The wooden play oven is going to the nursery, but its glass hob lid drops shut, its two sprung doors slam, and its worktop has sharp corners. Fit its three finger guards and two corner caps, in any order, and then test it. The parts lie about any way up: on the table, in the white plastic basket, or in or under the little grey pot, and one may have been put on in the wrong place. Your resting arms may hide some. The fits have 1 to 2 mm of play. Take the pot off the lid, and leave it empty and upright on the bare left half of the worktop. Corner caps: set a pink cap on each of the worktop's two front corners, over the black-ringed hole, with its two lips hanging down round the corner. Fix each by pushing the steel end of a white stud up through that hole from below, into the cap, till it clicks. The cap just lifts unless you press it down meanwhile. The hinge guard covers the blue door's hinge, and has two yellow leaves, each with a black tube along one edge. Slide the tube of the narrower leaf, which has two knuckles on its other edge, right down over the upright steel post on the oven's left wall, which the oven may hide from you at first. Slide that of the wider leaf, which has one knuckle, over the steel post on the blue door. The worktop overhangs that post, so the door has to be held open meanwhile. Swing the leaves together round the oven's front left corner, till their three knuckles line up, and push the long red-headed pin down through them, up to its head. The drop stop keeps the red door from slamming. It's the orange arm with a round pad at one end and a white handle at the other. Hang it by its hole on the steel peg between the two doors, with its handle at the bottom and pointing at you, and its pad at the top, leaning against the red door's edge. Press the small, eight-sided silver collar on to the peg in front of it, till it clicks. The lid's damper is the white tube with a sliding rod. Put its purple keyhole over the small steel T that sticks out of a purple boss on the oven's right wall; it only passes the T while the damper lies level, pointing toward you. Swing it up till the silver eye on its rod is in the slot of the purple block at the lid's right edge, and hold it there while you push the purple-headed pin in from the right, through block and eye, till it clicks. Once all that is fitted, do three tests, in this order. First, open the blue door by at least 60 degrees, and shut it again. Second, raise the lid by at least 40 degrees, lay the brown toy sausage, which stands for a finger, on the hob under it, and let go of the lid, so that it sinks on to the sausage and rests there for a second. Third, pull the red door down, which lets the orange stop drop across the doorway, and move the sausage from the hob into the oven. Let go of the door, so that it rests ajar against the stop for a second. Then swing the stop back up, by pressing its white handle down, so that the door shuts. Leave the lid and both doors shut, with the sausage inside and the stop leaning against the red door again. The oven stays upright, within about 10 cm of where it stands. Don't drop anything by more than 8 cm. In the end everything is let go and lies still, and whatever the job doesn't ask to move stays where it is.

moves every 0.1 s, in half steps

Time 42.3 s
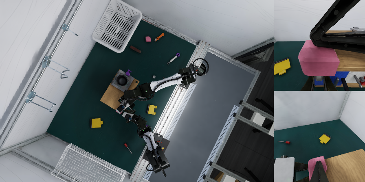C588 R470788230437547438430498571000 L470807232415512551552501586018

R507524504504500490500 L499478499500500500490
R509524503504500490500 L499478501
R509524503504500490500 L499476504507500504490
R509524503504500490500 L499474504511500505490
R507524504504500490500 L499470504511500505490
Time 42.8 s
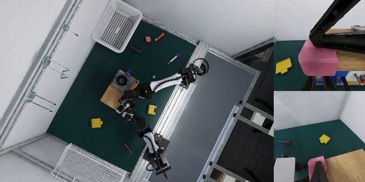C588 R470788230437547438430498571000 L470807231415516551552503586018

R507524504504500490500 L499470504513500507490
R507524504504500490500 L497472506514500505490
R509524503504500490500 L497476506516500507490
R509524503504500490500 L499482504513500507490
R509524503504500490500 L499488504511500505490
R507524504504500490500 L500498503510500504490
R507524504504500490500 L499504501
R507524504504500490500 L501504501
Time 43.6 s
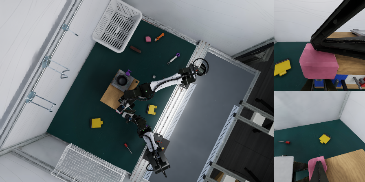C588 R470788230437547438430498571000 L469805232415512551551500586018

R509524503504500490500 L501504501
R509524503504500490500 L501504501
R507524504504500490500 L500504500
R507524504504500490500 L503504500
R507524504504500490500 L503504500
